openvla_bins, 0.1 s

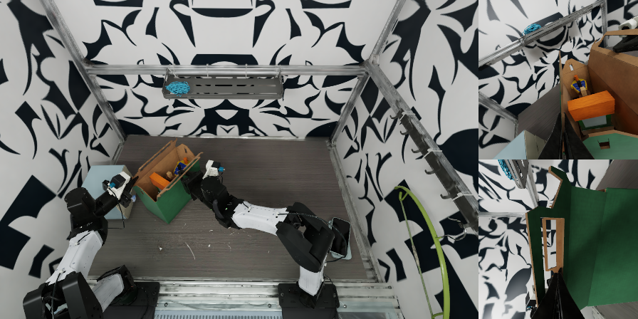R -201 49 788, -74 -48 47, 5 65 76, 0. L -370 67 801, 49 -60 63, 76 65 1, 2. Camera 914, 1 -62 -78

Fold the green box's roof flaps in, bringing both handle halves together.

126 128 131 126 129 125 0 128 128 128 128 128 128 0
